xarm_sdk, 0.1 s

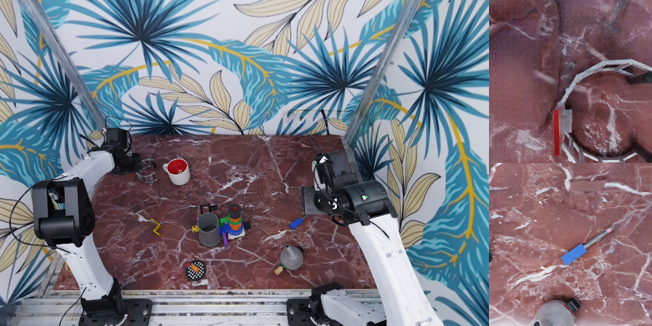R 230 -267 288, 49 1 -87, 1 -100 0, 59. L 485 361 101, 48 13 -87, 27 -96 0, 23. Camera -109 -65 883, 62 -1 -78, 0 -100 1
right.set_servo_cartesian([230.5, -266.6, 288.2, -179.9, -29.7, 0.8])
right.set_gripper_position(535)
left.set_servo_cartesian([484.7, 361.4, 100.6, 179.8, -29.6, 15.9])
left.set_gripper_position(208)

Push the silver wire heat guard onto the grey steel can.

right.set_servo_cartesian([230.5, -266.6, 288.2, -180.0, -29.8, 0.7])
right.set_gripper_position(540)
left.set_servo_cartesian([486.5, 362.2, 101.5, 179.6, -30.1, 15.9])
left.set_gripper_position(211)
